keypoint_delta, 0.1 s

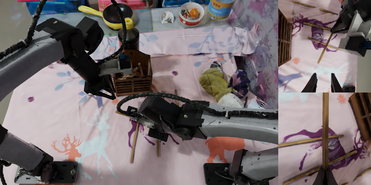R 36 660 245, -32 89 33, 31 -23 92, 6. L -89 550 302, 50 84 -22, 12 -32 -94, 25. Camera 733, -1 87 49, 100 1 0

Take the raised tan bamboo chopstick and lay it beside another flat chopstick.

R492512489518497527528503508 L499448520538499541482499603
